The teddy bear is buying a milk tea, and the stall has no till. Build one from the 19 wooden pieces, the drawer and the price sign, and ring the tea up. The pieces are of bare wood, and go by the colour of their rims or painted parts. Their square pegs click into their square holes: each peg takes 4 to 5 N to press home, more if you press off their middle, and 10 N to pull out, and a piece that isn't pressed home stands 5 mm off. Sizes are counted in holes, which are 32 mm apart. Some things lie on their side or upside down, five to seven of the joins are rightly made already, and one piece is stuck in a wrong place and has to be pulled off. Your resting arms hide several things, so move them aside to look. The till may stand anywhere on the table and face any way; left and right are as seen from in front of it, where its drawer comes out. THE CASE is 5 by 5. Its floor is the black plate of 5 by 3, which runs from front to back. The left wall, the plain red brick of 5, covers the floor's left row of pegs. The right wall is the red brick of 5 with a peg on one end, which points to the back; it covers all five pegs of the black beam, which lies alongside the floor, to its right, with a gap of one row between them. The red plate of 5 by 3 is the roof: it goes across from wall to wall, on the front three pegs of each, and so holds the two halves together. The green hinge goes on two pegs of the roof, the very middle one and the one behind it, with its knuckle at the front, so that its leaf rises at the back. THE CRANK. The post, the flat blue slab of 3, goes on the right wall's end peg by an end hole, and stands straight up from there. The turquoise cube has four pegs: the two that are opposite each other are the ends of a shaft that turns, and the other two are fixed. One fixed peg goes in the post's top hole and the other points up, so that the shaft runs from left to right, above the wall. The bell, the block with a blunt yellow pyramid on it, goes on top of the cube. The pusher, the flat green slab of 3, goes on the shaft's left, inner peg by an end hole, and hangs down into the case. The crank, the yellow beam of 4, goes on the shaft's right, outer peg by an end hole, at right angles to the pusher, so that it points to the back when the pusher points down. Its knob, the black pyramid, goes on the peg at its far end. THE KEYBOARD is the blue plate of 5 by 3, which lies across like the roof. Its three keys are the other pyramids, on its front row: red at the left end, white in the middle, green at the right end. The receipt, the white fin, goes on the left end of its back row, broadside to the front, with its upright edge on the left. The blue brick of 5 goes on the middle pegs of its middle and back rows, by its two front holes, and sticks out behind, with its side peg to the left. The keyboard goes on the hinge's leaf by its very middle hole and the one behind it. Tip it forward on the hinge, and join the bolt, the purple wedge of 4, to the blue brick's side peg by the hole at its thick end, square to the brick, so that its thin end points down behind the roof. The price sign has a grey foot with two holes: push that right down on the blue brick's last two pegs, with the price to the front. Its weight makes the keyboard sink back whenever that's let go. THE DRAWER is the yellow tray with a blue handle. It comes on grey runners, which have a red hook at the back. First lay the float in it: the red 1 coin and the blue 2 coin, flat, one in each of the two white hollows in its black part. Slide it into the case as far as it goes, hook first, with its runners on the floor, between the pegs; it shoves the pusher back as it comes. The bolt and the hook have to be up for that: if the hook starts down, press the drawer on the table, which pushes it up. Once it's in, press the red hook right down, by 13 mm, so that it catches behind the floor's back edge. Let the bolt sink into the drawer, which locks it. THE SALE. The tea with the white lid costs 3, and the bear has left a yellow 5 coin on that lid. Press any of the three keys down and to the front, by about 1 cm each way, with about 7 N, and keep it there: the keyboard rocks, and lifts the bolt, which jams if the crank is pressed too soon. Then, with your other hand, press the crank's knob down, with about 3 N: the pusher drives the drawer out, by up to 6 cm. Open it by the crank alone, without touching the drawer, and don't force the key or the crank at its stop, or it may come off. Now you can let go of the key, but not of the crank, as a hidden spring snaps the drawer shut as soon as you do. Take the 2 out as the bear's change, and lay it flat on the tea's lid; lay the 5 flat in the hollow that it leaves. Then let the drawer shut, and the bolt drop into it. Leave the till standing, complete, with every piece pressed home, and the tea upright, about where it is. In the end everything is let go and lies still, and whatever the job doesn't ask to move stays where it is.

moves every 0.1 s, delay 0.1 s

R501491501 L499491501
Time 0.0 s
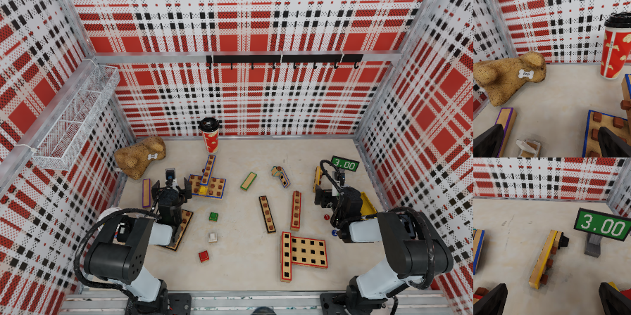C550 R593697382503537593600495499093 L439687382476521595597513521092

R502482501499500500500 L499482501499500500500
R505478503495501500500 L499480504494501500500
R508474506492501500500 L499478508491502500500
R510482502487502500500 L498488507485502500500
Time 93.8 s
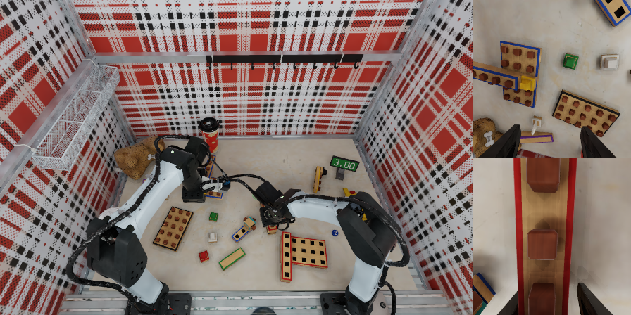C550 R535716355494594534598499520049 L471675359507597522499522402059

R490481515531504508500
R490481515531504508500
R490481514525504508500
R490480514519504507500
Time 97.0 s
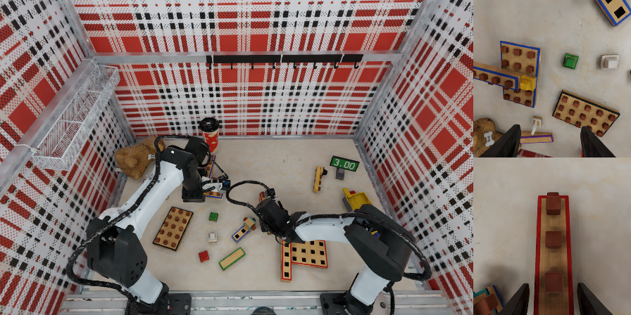C550 R533712358489577563599500517049 L471675359507597522499522402059

R500500500500500500469
R500500500500500500469
R500500500500500500483
R500501500500500500488
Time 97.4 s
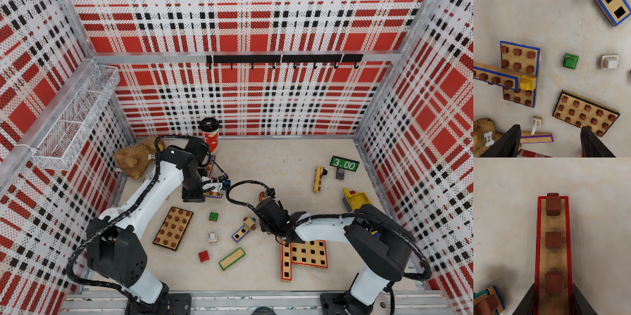C550 R533712358489577563599500517031 L471675359507597522499522402059

R500501500500500500488
R500500500500500500488
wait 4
R500491500 L494494500501496499500
R499481501 L489488499501493498500
R497464502499500501490 L480479498503487497500
R493449505498501503490 L475469496505483496500
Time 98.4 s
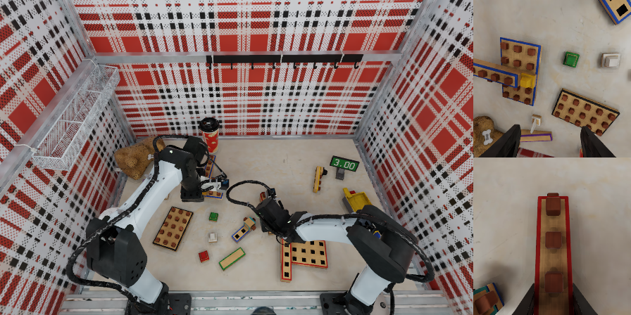C550 R533710357490578562599499517031 L469675359507597521502521402059

R489444504495501505490 L475463495506482495500
R488449500490502505490 L477463493506482495500
R492464494487501503490 L481471493505485495500
R493472489482502504490 L483477491504486496500
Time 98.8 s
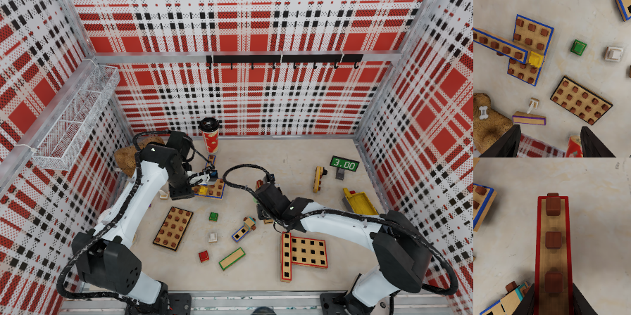C550 R528692360485577562598507516031 L461666358506596527519525405059

R492475485478503506490 L484478491503486496500
R489478483475504508490 L490481494503490497500
R486484482473505509490 L495485497503494497500
R488497479470505508490 L499490498503497498500
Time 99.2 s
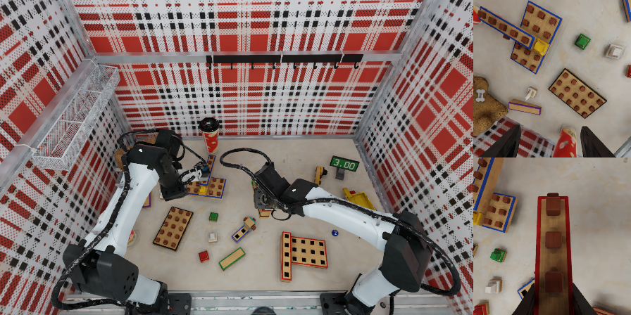C550 R523679359478584551598519511031 L456662356505596529530526408059

R489504476468506507490 L500492499503498498500
R489504476469507507490 L500492500503498498500
R487501477470507507490 L500492500503498498500
R487499477470507507490 L500492500503498498500
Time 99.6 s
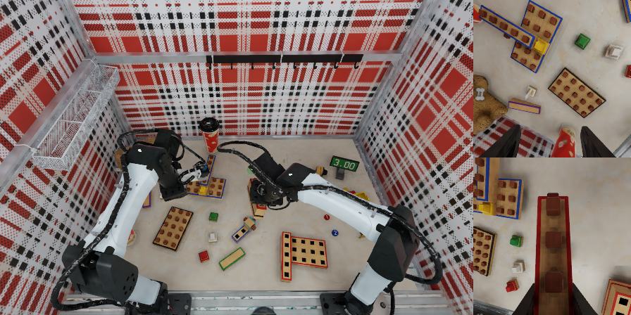C550 R518676354473591530596529499031 L456662356505596529531526408059

R487498478470508507490 L500492500503498498500
R489498477470509507490 L500492500503498498500
R489498477470509506490 L501492500503498498500
R489497477469509506490 L501493500502499499500
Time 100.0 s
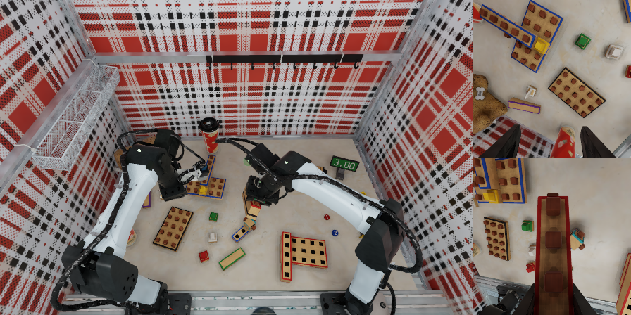C550 R514673351467594512592535483031 L456661356505596529532526409059

R488496477469509505490 L501495500
R489496477469510505490 L501496501
R490496476468510505490 L501497501
R491496477468510504490 L501497501
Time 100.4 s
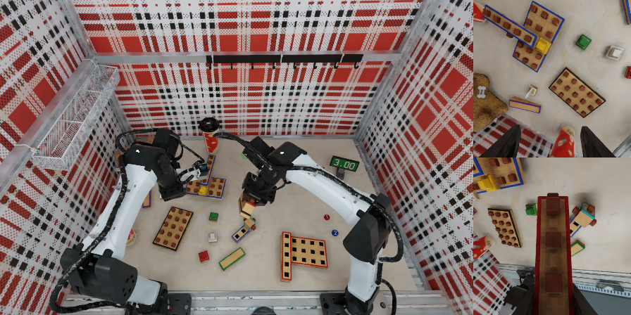C550 R510670347461592494587535466031 L456660356505595530533527409059

R490495478468510504490 L501498501
R490496479468510504490 L501498501
R490496479467510504490 L501498501
R490499480467511503490 L501498501
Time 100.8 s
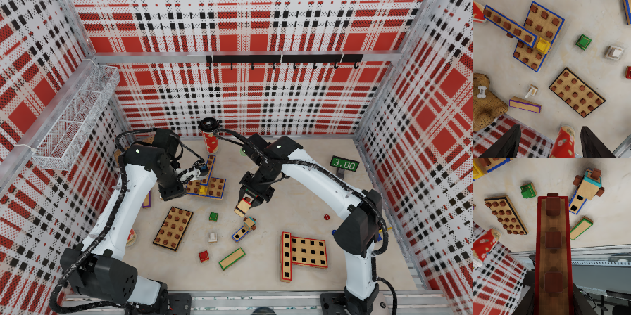C550 R507667343455586477581529450031 L456660356505595530533527409059

R489501482467511503490 L501498501
R489512483466511503490 L501498501
R489520485466511504490 L501498501
R492528486470509503490 L501498501
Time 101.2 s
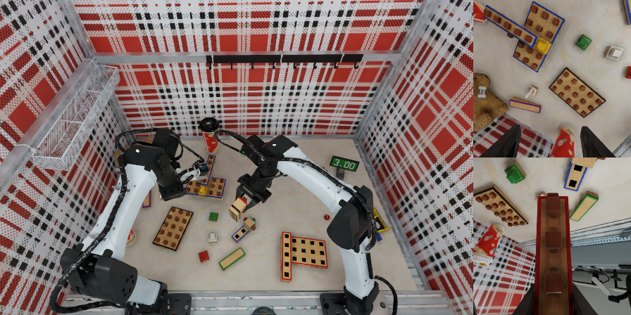C550 R504668341449578463574518436031 L456660356505595530533527409059

R493531489475507502490
R492527492481505503490
R492521494485504504490
R494516495487504504490
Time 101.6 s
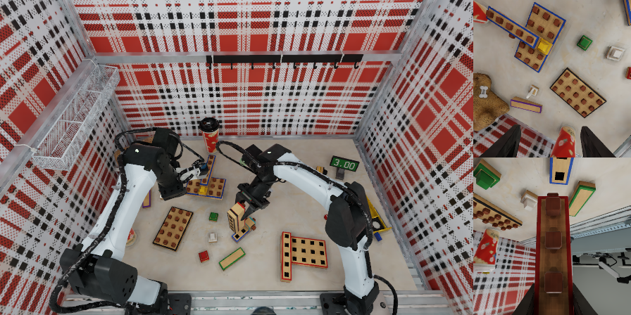C550 R502678338446570454569506428031 L456659356505595531533527410059

R496513496488503503490
R497512496490502503490
R498511496490501502490
R499513494490501501490
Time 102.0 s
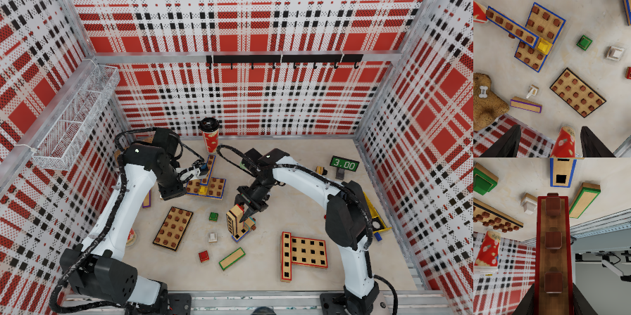C550 R502681339444569453568506427031 L456659356505595531533527410059

R499513494490501501490
R500514493490501501490
R500511494490500501490
R500507494490500501490
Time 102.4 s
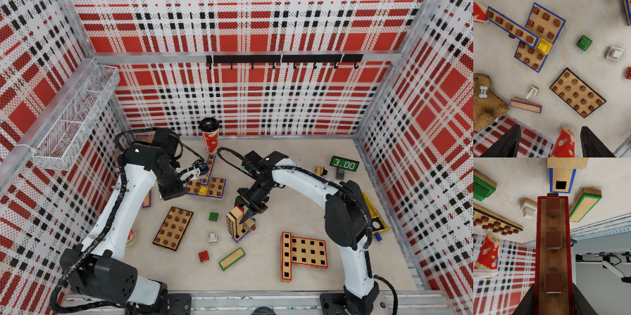C550 R502684339444568453568506427031 L456659356505595531533527410059

R499505494491500501490
R499504494491500502490
R500503494491500502490
R500503493490500501490
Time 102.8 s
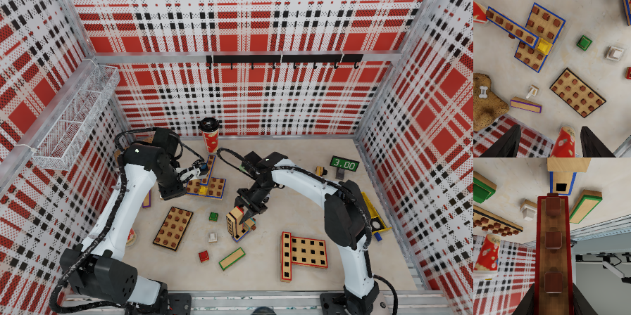C550 R501684339444568454568506427031 L456659356505595531533527410059

R501503493490500501490
R501504493490500501490
R501503493490500501490
R500504493490500501490
R501504493490500501490
R500504493490500501490
R500504493490500501490
R501504493490500501490
R501504493490500501490
R500504493490500501490
R501504493490500501490
R501504493490500501490
R500504493490500501490
R500504493490500501490
R501504493490500501490
R501504493490500501490
R501504493490500501490
R501504493490500501490
R501504493490500501490
R501503493491500500490
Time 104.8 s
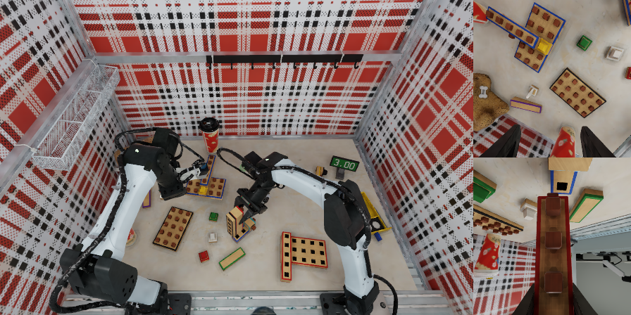C550 R501685339443566452567504426031 L456659356505595531533527410059

R501501494494500500490
R500498495497500501490
R500497496
R500497497
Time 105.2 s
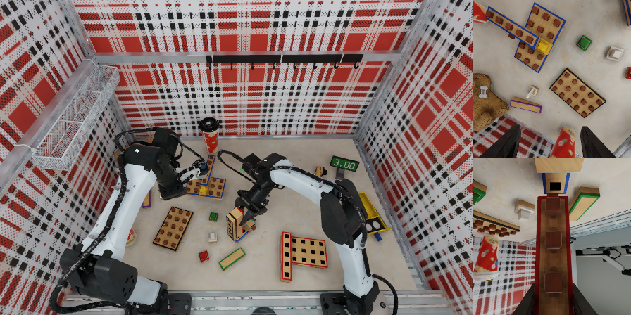C550 R502686338443565449567501426031 L456659356505595531533527410059

R500497498
R500496498
R500496498
R500498498
R499500498
R499502498
R499503499
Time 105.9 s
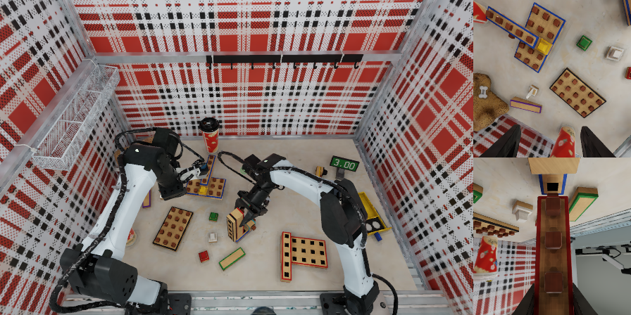C550 R502687337443564448567500426031 L456659356505595531533527410059

R499503499
R499504499
R499504500
R499503500
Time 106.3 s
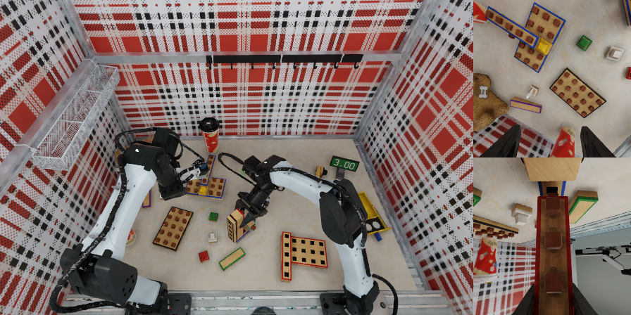C550 R502688337443564448567500426031 L456659356505595531533527410059

R498502500
R499503500
R499502499
R499502499
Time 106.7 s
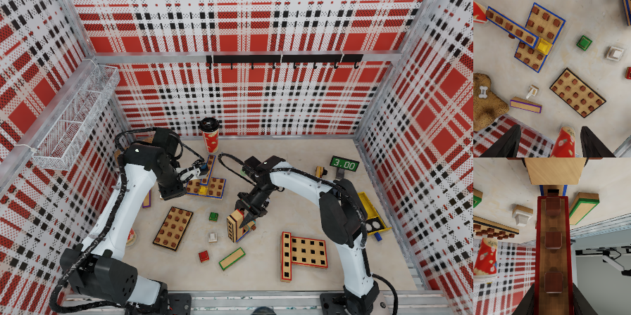C550 R502689337443564449567500426031 L456659356505595531533527410059

hold
hold
hold
hold
R500502499
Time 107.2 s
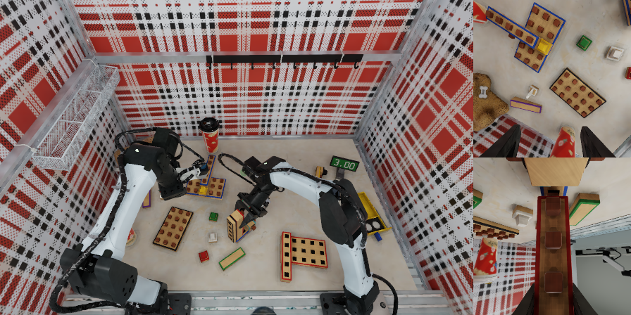C550 R502689337443564449567501426031 L456659356505595531533527410059

hold
hold
hold
hold
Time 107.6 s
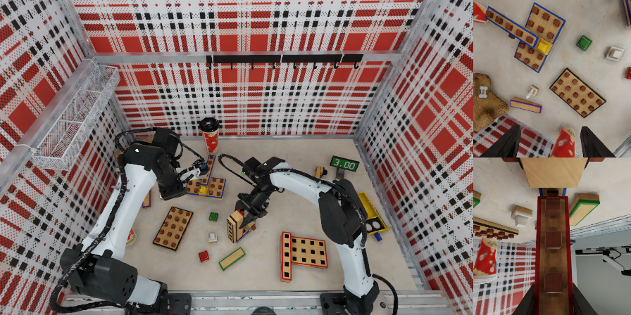C550 R502690337443564448567500426031 L456659356505595531533527410059

R500501500
R500502500
R500503500
R500503500
R500503500499500499490
R500503499
R500503500
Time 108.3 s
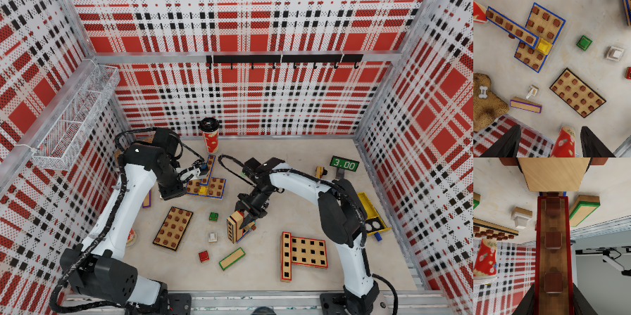C550 R502691337443564448567500426031 L456659356505595531533527410059

R500502501
R500502501
R499503501
hold
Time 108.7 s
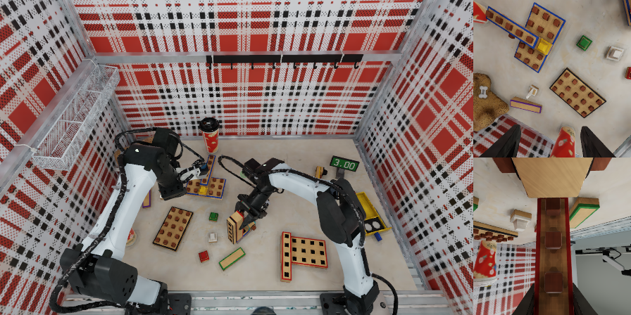C550 R502691337443563448567499426031 L456659356505595531533527410059

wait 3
R500503500
R500506499500499499490
R501509499
R502511499500499497490
R503513499501499496490
R504516498501498496490
R505518498501498495490
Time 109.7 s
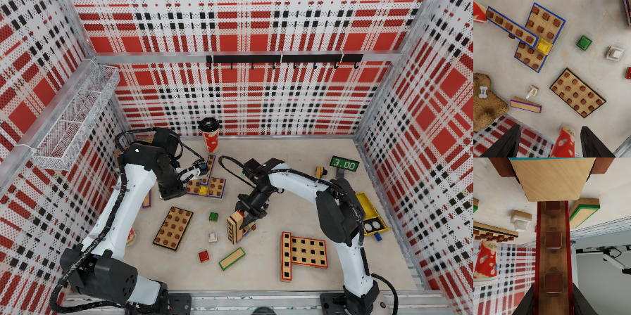C550 R502692337443563447567499426031 L456659356505595531533527410059

R506521498501498494490
R507522498501498493490
R508523498501498492490
R509525497501498492490
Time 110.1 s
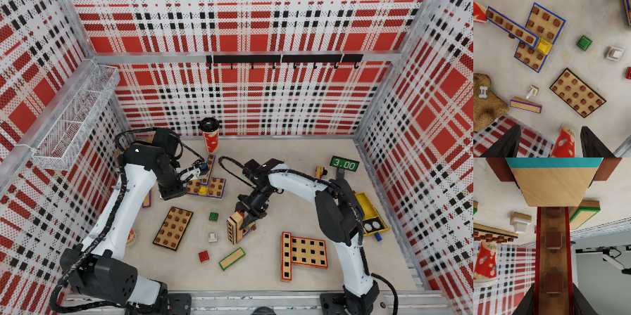C550 R502693337443562447567498426031 L456659356505595531533527410059

R510528497501498491490
R511530497501498490490
R512533497501498489490
R513535496501498488490
R514538496501498487490
R500500500500500500490
hold
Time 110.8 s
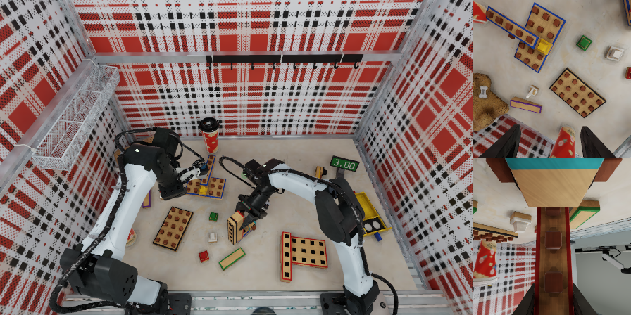C550 R502693337442562447567499426031 L456659356505595531533527410059

hold
R500502500
hold
R500500500500500500490
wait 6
R499499499501500500490
R498498497503500499490
R497497497
R498497497503500500490
R498497497
R499497496
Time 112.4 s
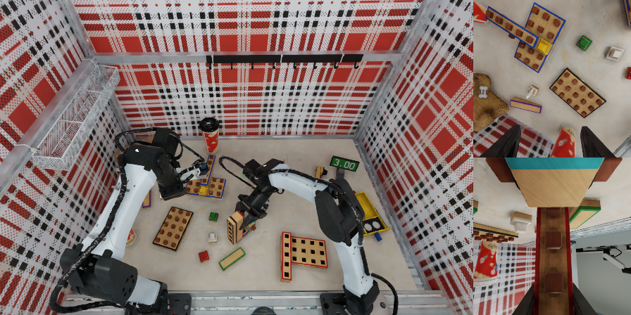C550 R502693337442562447567499425031 L456659356505595531533527410059

R499497496
R499497496
R499497496
R499497496
R499497497
R499497498
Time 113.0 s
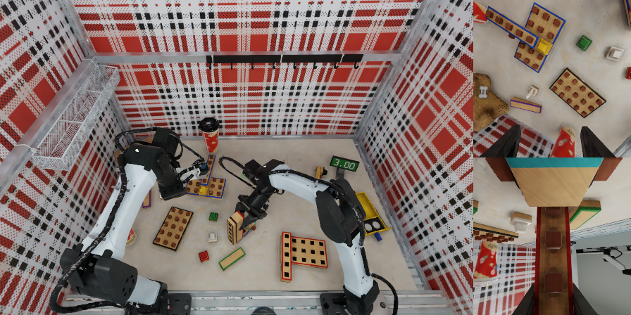C550 R502693337442563448567499425031 L456659356505595531533527410059

R499497498
R499497499
R500497498
R500497498
R500497498
R500497498
R500496499
R499497499
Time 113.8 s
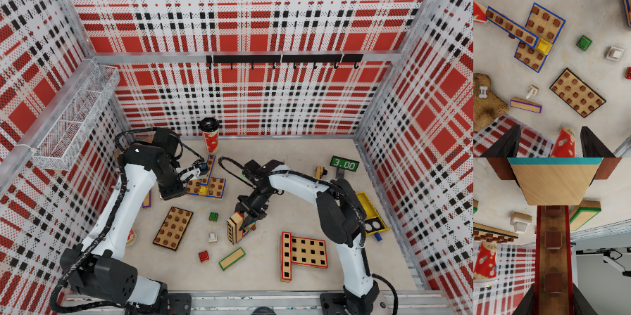C550 R501693337442563448567500426031 L456659356505595531533527410059

R499497499
R499497499
R499497499
R499497499
R499497499
R499497499
R499497499
R499497500
R500497500
R499495500
R498493501500500502490
R497490501500500503490
R497488501500500504490
R497488501500500504490
R497488501500500504490
R498488502500501504490
R498488502500501503490
R498488502500501503490
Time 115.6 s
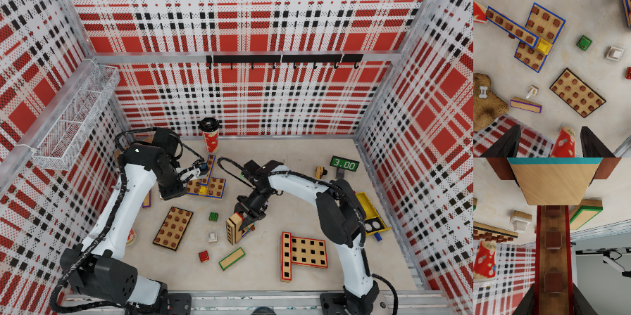C550 R501693337442563448567501426031 L456659356505595531533527410059

R499489501
R499488502500501503490
R499489502500501503490
R499489501
R499489501
R500489501
R500489501
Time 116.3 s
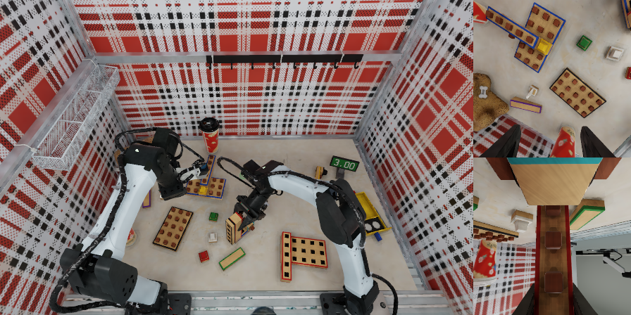C550 R500693337442563449567501426031 L456659356505595531533527410059

R500489501
R500488501
R500489501
R500489501
R500489501
R500489501
R500489501
R500489501
R500491501
R501493501
R501495502
